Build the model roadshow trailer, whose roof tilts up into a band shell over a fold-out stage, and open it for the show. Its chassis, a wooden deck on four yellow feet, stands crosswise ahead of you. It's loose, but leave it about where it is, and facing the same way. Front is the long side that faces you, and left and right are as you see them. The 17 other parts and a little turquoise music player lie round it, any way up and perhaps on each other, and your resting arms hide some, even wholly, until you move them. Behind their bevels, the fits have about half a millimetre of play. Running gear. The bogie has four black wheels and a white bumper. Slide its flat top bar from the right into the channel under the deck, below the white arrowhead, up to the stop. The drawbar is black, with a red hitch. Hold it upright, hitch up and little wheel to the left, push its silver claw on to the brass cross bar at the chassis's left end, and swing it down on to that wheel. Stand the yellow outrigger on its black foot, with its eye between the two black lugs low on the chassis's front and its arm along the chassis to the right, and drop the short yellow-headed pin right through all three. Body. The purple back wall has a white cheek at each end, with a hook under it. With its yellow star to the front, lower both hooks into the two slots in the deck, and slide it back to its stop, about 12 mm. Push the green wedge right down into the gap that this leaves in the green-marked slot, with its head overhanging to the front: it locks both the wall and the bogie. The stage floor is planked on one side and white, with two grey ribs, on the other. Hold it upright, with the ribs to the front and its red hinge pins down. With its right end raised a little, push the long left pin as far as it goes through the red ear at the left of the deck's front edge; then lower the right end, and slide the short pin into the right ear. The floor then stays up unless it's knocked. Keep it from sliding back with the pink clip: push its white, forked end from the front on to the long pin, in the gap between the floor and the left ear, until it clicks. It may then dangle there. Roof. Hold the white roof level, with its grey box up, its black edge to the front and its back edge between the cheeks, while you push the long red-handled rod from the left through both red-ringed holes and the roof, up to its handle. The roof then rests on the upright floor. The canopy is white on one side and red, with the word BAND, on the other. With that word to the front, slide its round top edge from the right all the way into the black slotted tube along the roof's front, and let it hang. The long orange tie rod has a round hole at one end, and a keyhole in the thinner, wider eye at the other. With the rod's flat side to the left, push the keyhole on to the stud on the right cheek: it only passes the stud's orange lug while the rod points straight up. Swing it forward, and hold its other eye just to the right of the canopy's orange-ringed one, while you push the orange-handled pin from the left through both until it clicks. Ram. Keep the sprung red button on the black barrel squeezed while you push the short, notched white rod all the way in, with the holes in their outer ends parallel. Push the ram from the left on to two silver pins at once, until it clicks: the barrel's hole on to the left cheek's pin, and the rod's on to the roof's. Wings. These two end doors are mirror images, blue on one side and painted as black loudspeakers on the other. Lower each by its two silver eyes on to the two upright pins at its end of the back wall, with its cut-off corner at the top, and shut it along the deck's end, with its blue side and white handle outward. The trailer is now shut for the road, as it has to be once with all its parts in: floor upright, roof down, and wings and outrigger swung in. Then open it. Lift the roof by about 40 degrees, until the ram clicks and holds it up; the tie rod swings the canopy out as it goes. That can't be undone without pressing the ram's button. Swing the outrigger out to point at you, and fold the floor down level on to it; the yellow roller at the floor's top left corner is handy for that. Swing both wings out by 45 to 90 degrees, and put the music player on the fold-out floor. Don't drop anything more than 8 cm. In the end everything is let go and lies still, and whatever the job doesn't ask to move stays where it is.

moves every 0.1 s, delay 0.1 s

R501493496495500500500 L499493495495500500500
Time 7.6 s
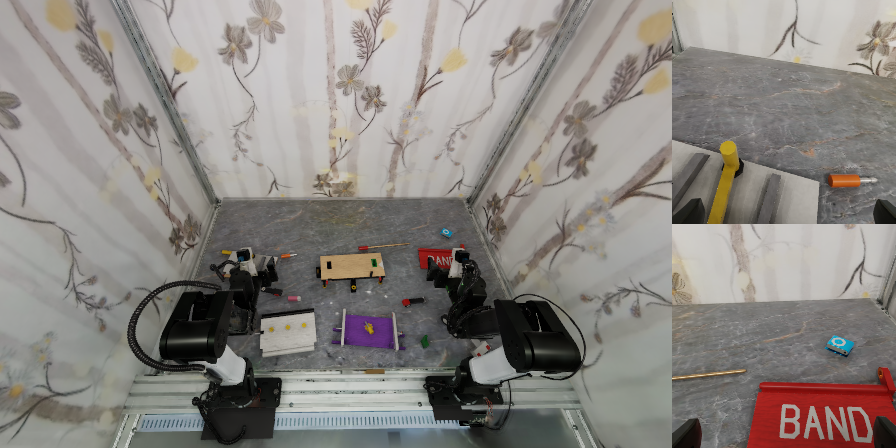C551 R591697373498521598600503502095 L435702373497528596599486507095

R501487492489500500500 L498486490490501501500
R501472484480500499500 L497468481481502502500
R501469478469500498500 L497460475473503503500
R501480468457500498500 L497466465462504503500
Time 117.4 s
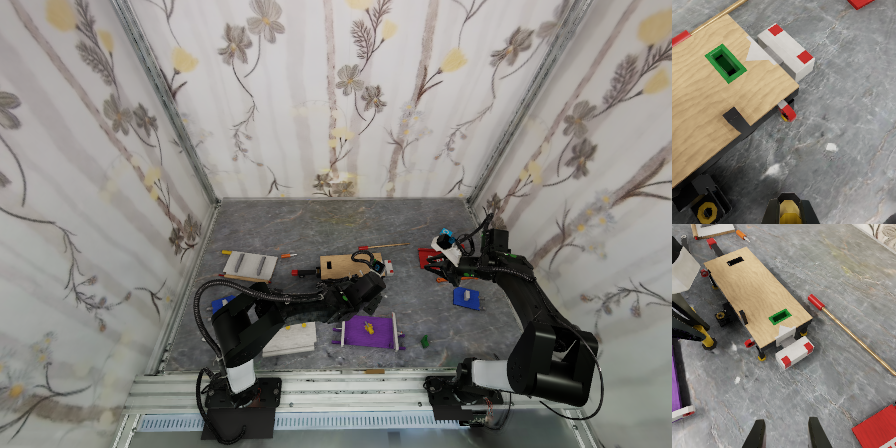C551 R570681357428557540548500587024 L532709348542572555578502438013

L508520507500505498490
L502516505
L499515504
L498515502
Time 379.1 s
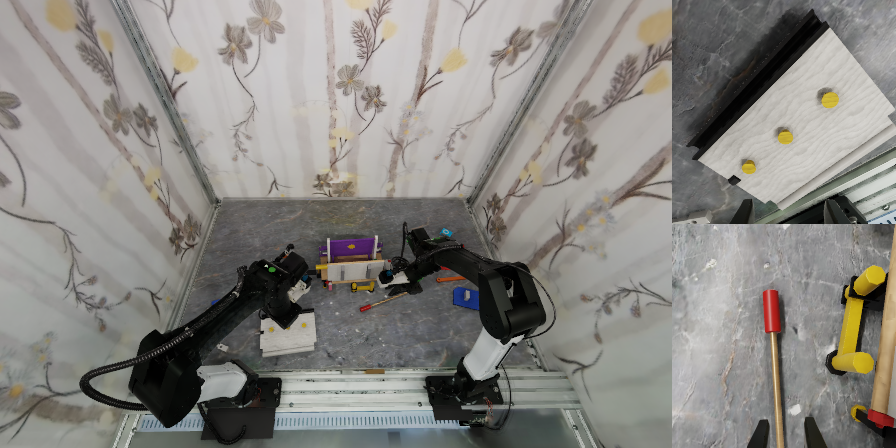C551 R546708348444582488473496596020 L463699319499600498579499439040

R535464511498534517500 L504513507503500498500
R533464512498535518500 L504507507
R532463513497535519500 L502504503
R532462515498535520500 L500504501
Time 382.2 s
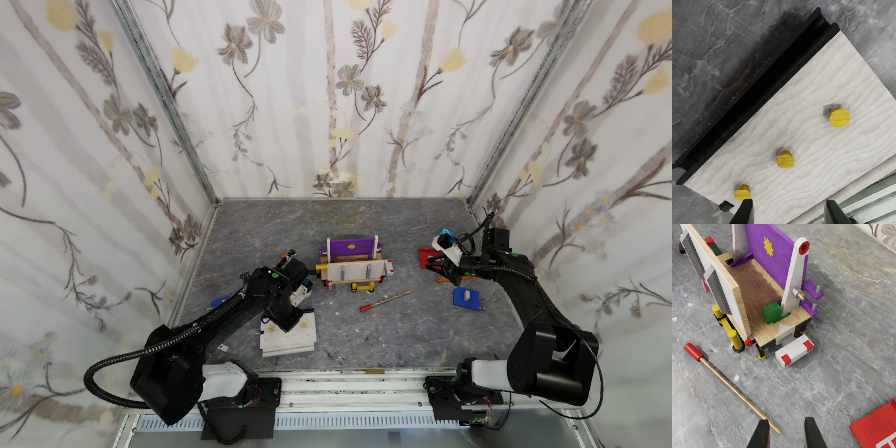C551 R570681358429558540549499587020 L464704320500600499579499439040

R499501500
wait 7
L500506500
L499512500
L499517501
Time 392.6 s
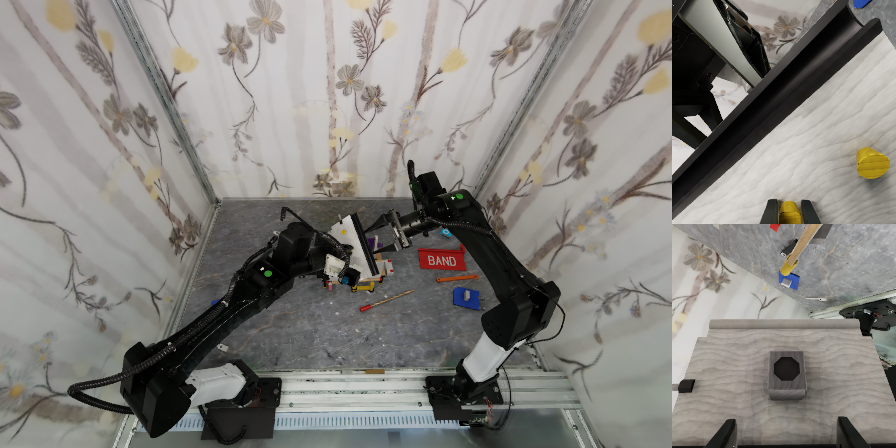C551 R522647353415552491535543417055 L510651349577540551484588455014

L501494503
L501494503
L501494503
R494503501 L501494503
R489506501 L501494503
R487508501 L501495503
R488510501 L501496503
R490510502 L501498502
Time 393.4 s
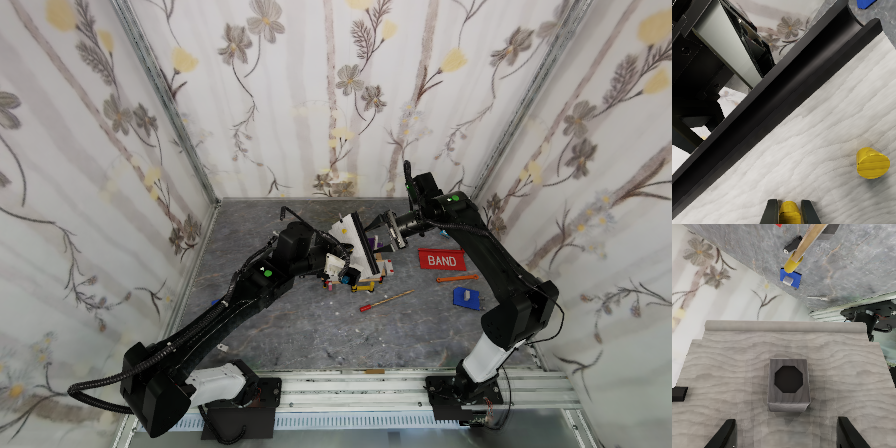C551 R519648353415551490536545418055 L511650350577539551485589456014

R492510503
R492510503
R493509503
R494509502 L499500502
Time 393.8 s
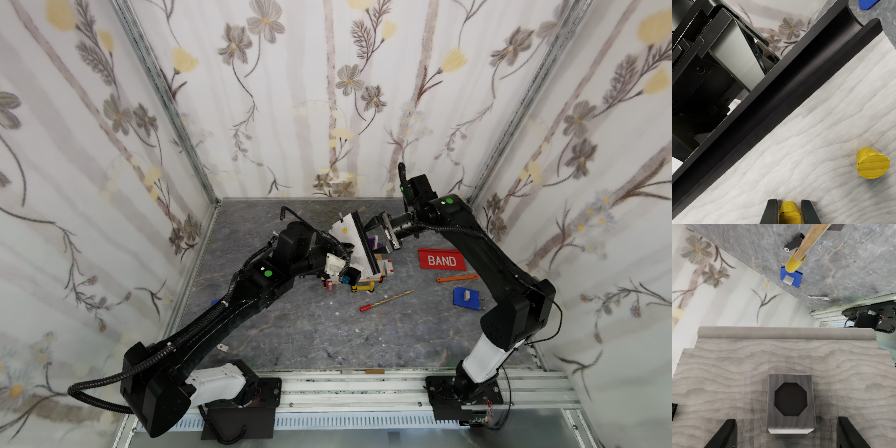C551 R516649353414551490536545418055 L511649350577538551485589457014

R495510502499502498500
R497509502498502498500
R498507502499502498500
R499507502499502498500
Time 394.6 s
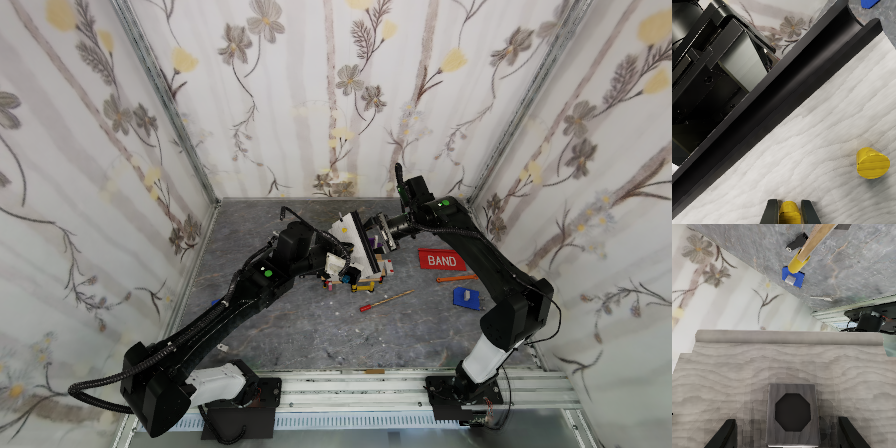C551 R514650354414550490536545418055 L511649350577538552486589456014

R500506501499502498500
R500506501499502498500
R500507501499502498500
R500507500498502498500
R500506500498502498500
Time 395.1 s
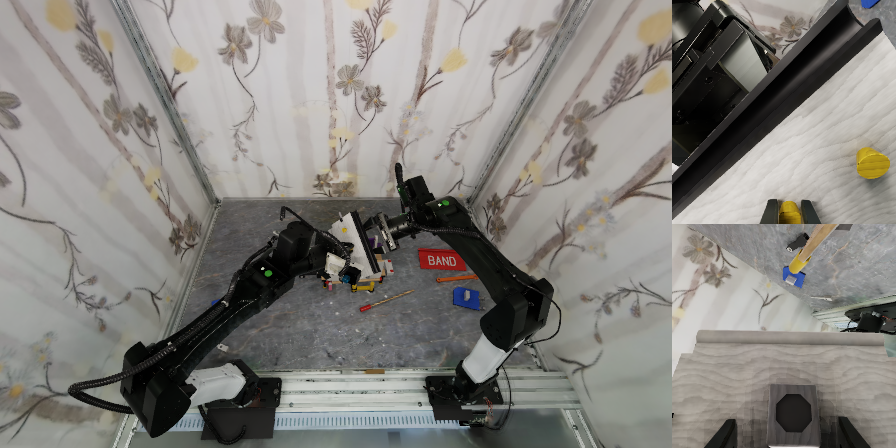C551 R514650354414550491535545418055 L511649350577538552486589456014

R500506500499502498500
R500506500499502498500
R500506500499502498500
R500505500499502498500
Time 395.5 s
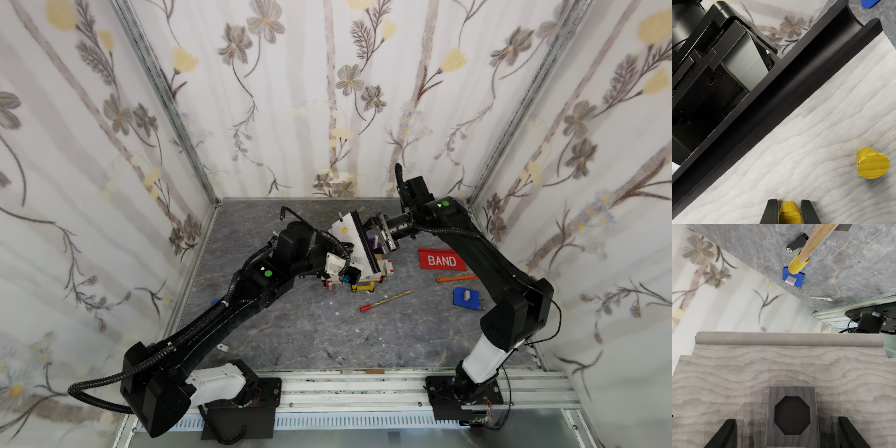C551 R514650354414550491535545418055 L511649350577538552486589456014

R501505500499502498500
R501506500499502497500
R501506500499501497500
R501506500499501497500
R500506500499501498500
R500506500499501498500
R500506500
R500506500499501498500
R500506500499501498500
R500506500
R501505500
R501502501
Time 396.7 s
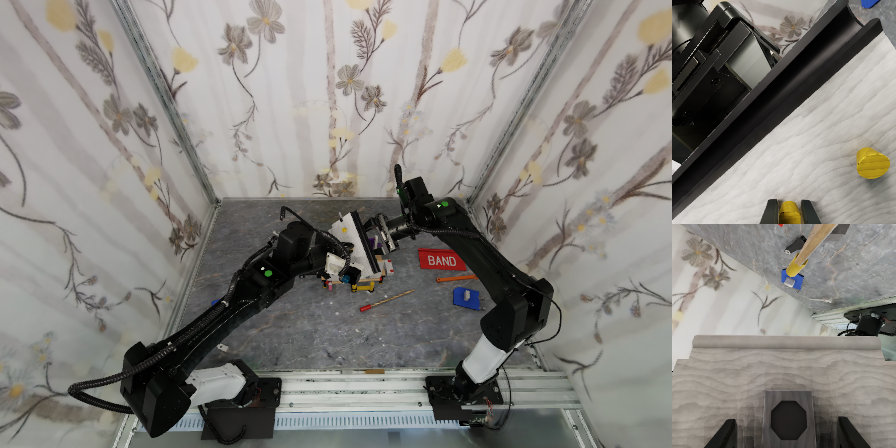C551 R514651354414551491536545418055 L511649350577538552486589456014

hold
hold
hold
R500501501499501499472
R500501501499501499472
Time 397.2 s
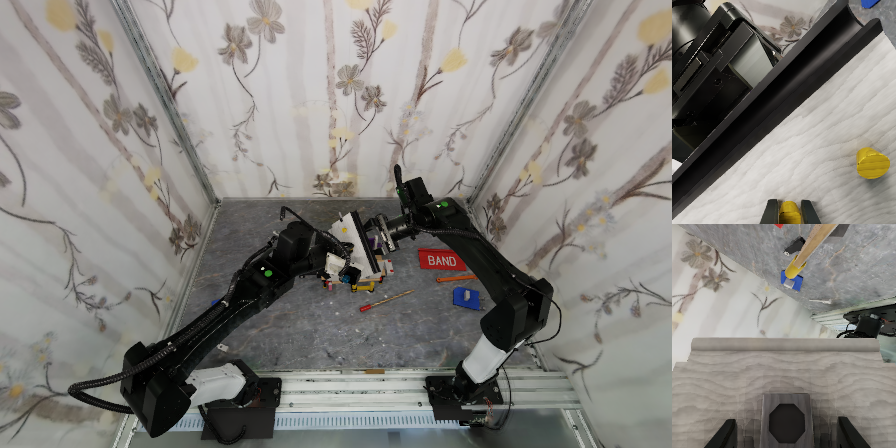C551 R514651354415551491536545418042 L511649350577538552486589456014

R500500500499501499472
R500500500499501500486
R500500500499501500487
R500500500500500500487
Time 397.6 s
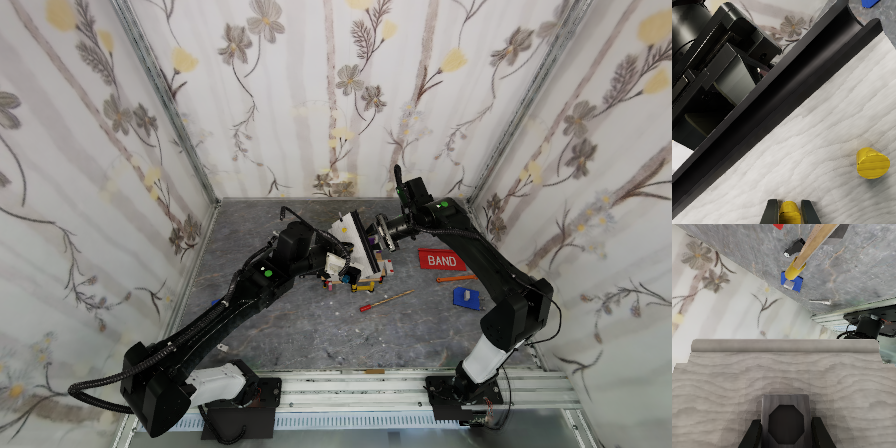C551 R514652354415552491535544418027 L511649350577538552486589456014

R500500500500500500487
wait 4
L500500500500501500514
L500500500500501500509
L501500499500501500508
L501503498
L500504498
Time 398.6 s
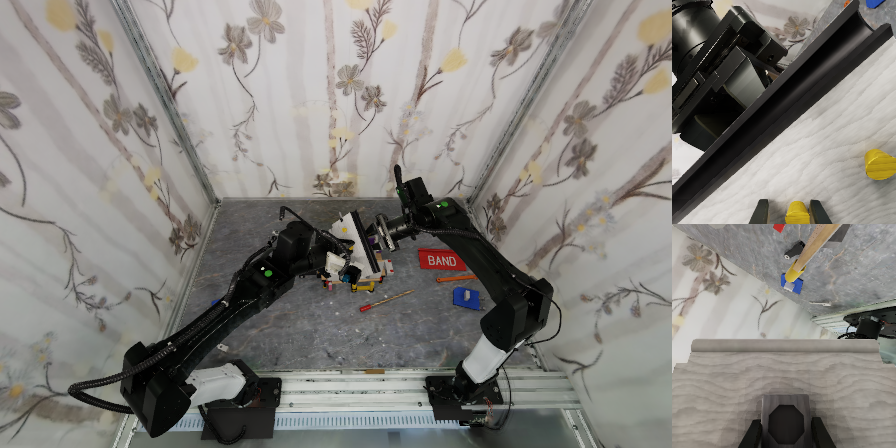C551 R514652354415552492535544417027 L511648350577536552487590458023

L500504498
L496503497
L493501495
L488499492499500502500
L485498489
L483497488
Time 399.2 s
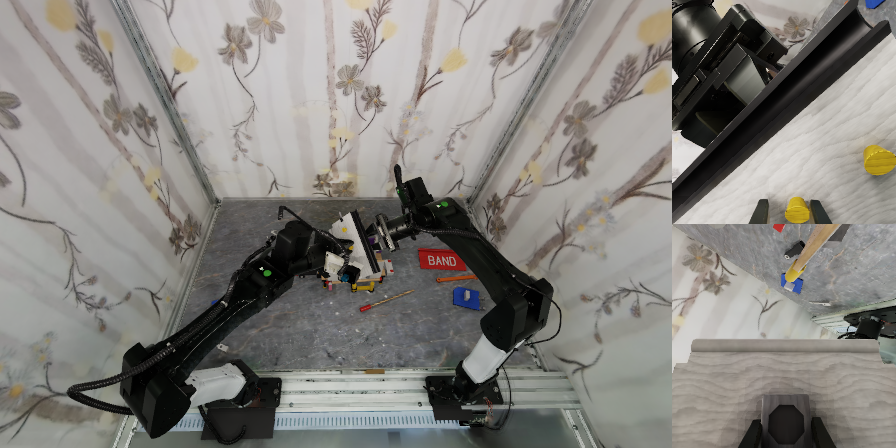C551 R514652354415552492535544417027 L510648350577536552487589457023

L484498489
L487505490497501503500
L490510489496502504500
L490510489496502504500
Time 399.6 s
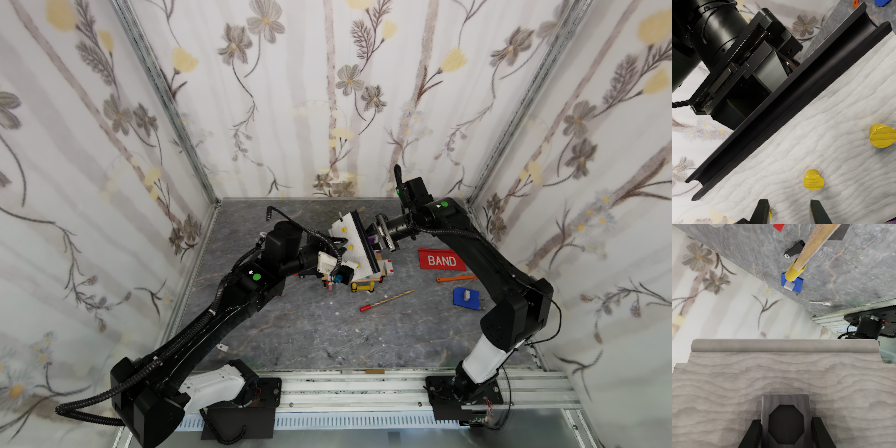C551 R514652354415552492535544417027 L506644348577534554489591459023

L489509488496502504500
L490509489496501504500
L492510490496501504500
L495511492496502504500
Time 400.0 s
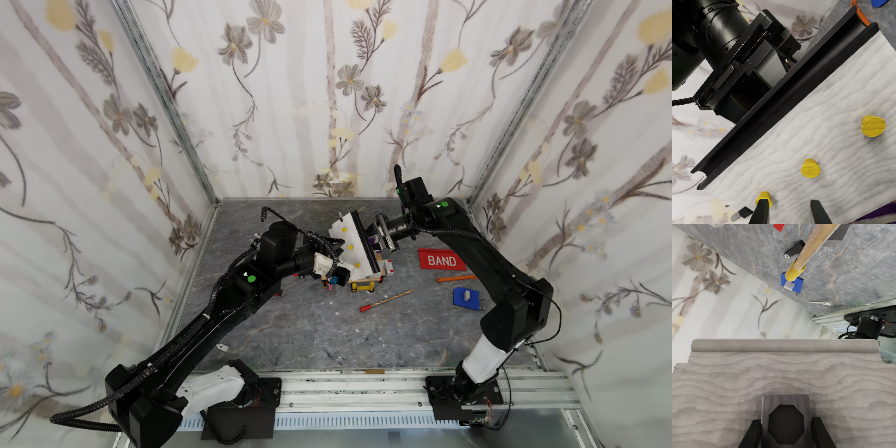C551 R514652354415552492535544417027 L504643347577534554489591459023

L495511493496502504500
L496511494497502503500
L496510494497501503500
L497510494497501503500
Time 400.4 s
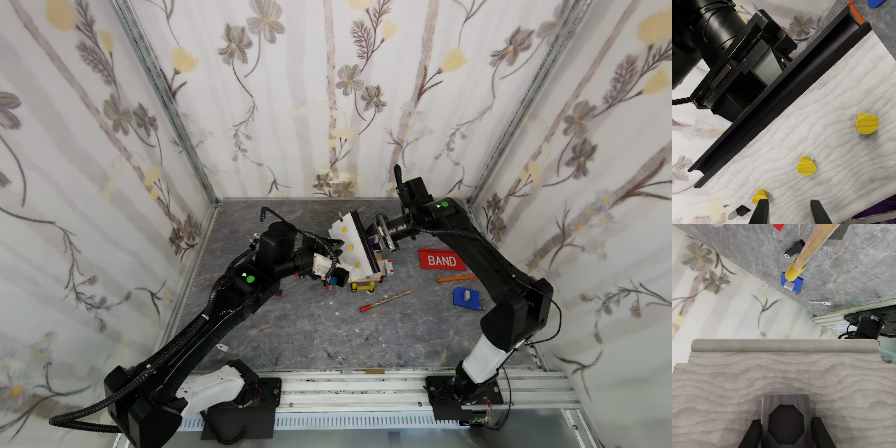C551 R514652354415552491535544417027 L504643347577535554488590459023

L497510494497501503500
L496510494497501503500
L496510494497501503500
L497510494497501503500
L497510494497501503500
L497510494497501503500
L496510494497501503500
L496510494497501503500
L497509495497501503500
L497510495497501503500
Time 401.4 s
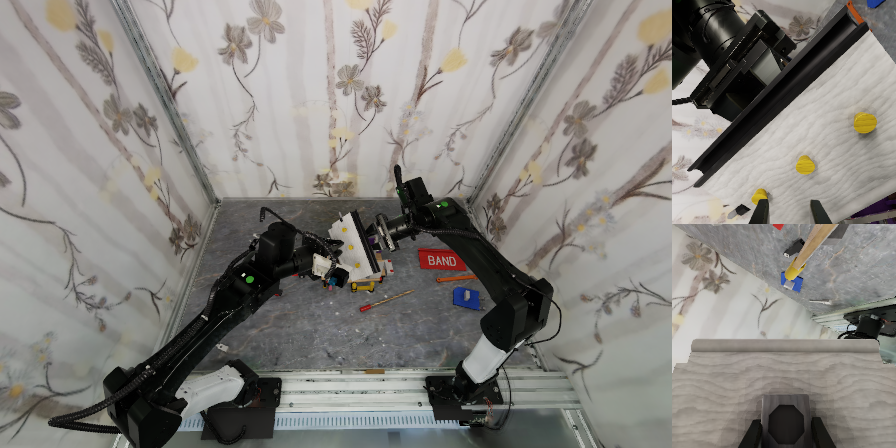C551 R514652354415552491535544417027 L504643346577535553488590459023

L498510496497501503500
L498509496497501503500
L498509496498501502500
L498508496498501502500
L498508496498501502500
L498508496498501502500
L498508496498501502500
L498508496498501502500
L498508496498501502500
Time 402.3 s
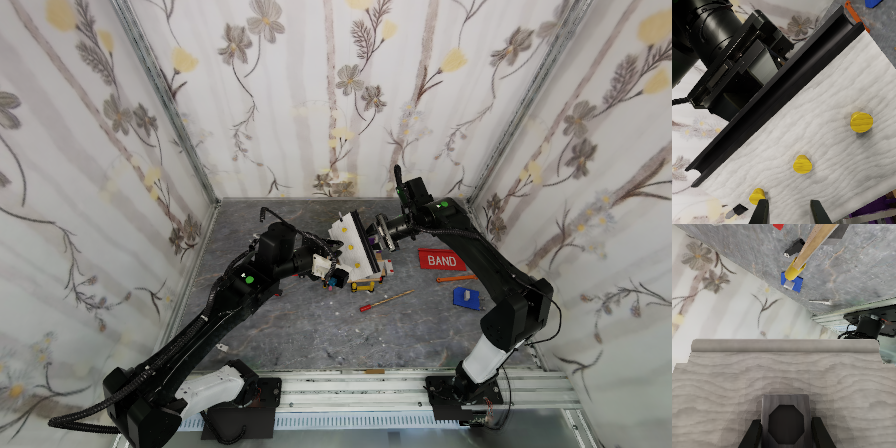C551 R514652354415552491535544417027 L503644346577535553487590458023

L498507497498501502500
L499506498
L499503500
hold
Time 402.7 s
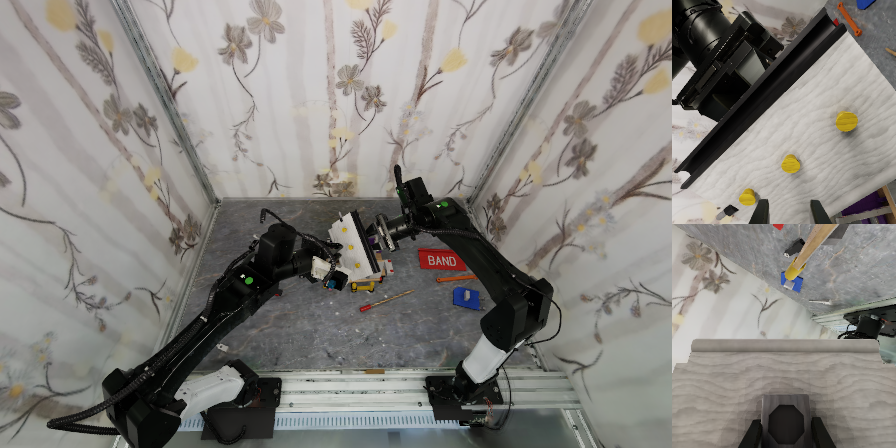C551 R514652354415552491535544417027 L503645345577537552485589457023

hold
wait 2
R499499506509498492490 L488499488494498498500
R498498512519496484490 L477497476488496496500
R496497518529494476490 L470511464480493493505
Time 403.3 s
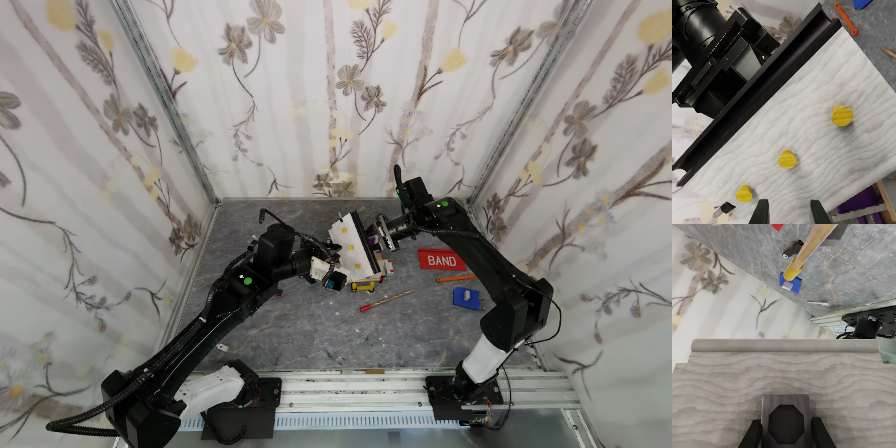C551 R514651354416554492538546419027 L501645344577538552486588455023

R498503521534494471490 L470527458472491490505
R503512521534495467490 L479551462465490489506
R507517523535496464490 L487561469461489488500
R509517525536496464490 L498564479461488487500
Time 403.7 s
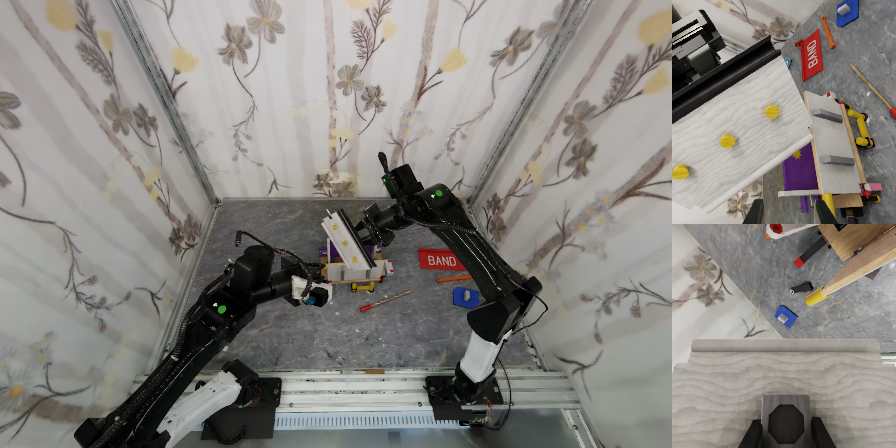C551 R510648357432573508558560445027 L491656330576544548500574433030

R510515527538497464490 L506562485462487486500
R511512529540497464490 L516557493465487485505
R511509531541497465490 L523552500469487485505
R510507532542497466490 L529545510474487485505
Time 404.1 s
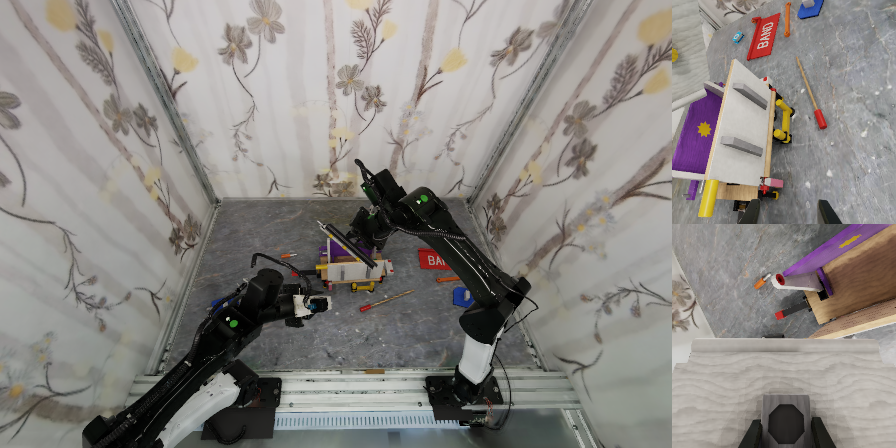C551 R509652358455585529580552472027 L493679324576553538515543411034

R511505534544497467490 L533543517477487485500
R512500533546497468490 L535541521480487486500
R512491533549496471490 L537536523484487485500
R512490532551496473490 L539531525489488485500
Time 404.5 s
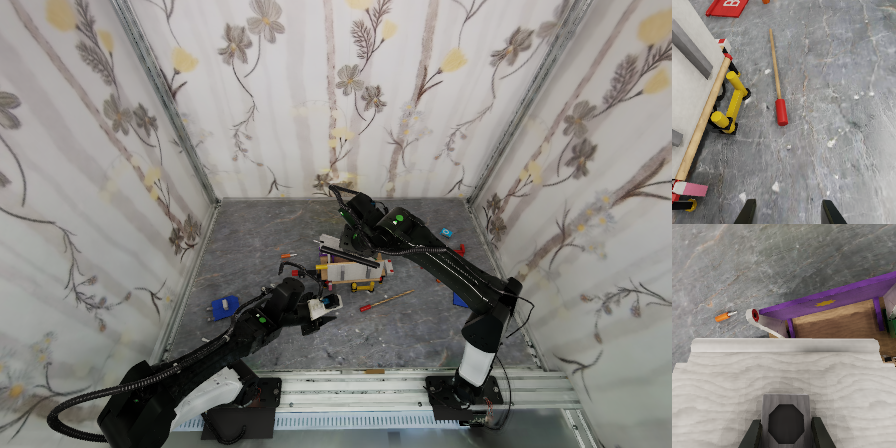C551 R510663360478583552596527497027 L501701326575560528526512404036

R513494530552497474490 L540530527492489485500
R513501525544499481490 L537525525497491487506
R512503522536502488490 L533518524501493488506
R507492521528505497490 L528503520505495489500
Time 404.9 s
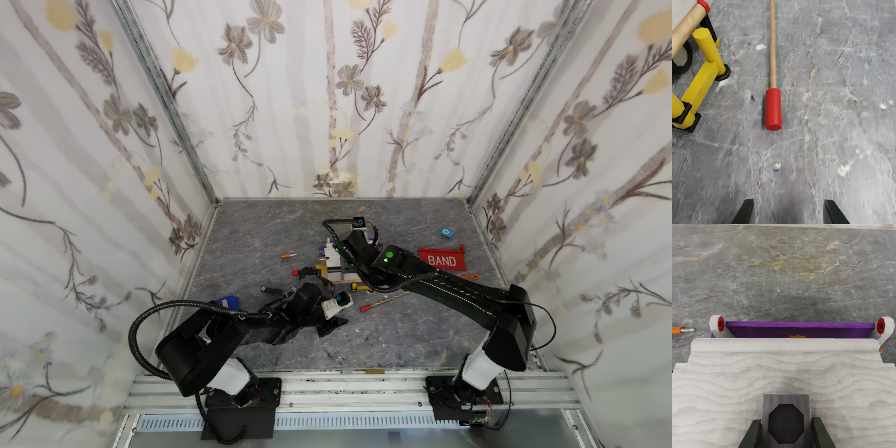C551 R514676362490567574599499515027 L510717330576560525533498406041

R503482520522506503490 L524494518506496491500
R501477516517506504490 L519487516507497492500
R502476513513507504490 L515486514506497494500
R504476511511507504490 L510490511505497496500
